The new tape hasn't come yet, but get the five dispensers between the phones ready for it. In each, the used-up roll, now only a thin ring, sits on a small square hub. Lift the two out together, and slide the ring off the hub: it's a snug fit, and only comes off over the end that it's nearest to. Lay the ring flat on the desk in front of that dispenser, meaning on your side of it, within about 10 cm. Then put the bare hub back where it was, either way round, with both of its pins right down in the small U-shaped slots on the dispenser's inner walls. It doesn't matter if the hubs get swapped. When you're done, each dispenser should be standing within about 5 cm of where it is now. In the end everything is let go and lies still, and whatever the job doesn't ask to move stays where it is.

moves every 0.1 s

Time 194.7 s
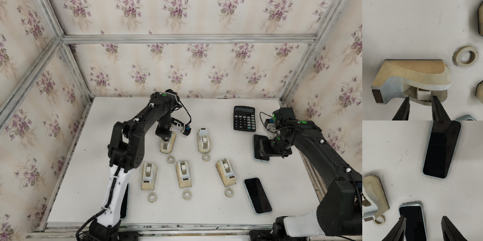C551 R587686355499597525600500503047 L483703388504600503478504402030

L491443493512499494500
L474458479508500495500
L462468472506500496500
L449472463506500496500
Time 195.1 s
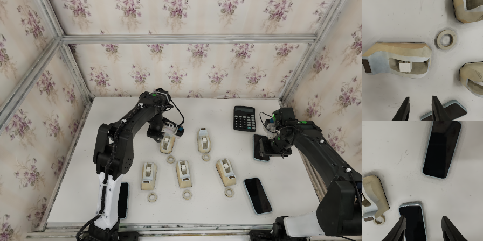C551 R587686355499597525600500503047 L473697379504600504480504402030

L444469462508501495500
L443469460510502494500
L444470459510503494500
L447475459509504495500
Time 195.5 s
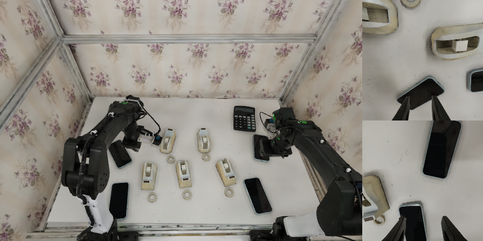C551 R587686355499597525600500503047 L451692365504600506483506402030

L450478460508505495500
L461482467507506496500
L472484473506506496500
L488486483505506496500
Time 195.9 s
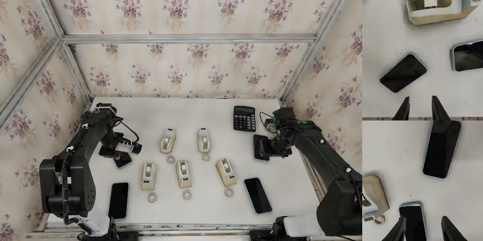C551 R587686355499597525600500503047 L435690355505599509483509402030

L498488488504505496500
L505489492504504496500
L506489493504503496500
L506488494504502496500
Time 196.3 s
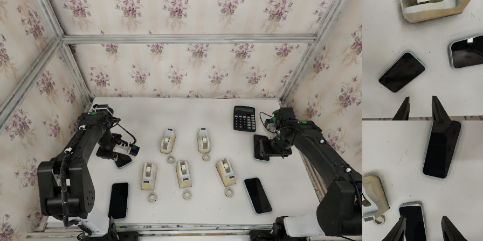C551 R587686355499597525600500503047 L434690354506599508480509402030

L506488495505501497500
L506488495505501497500
L506488495505501497500
L505489497504501497500
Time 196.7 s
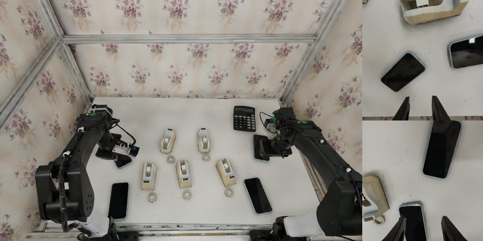C551 R587686355499597525600500503047 L435688353507599511479513403030

L504493498502500498500
L502499498
hold
hold
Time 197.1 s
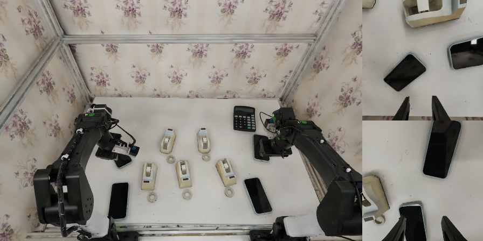C551 R587686355499597525600500503047 L435687353509599513479514403030

hold
hold
hold
hold
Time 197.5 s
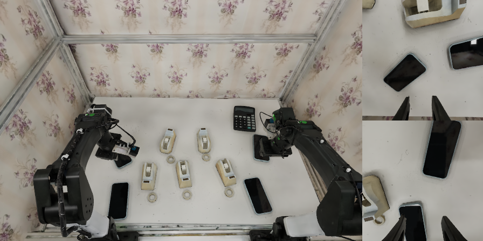C551 R587686355499597525600500503047 L435687353509599512479514403030

hold
hold
hold
hold
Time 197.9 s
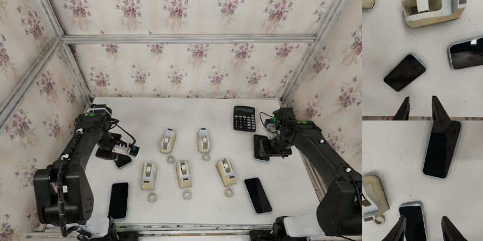C551 R587686355499597525600500503047 L435687353509599512479514403030

hold
hold
hold
hold
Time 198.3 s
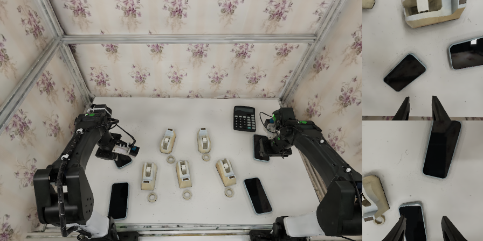C551 R587686355499597525600500503047 L435687353509599512479514403030

done
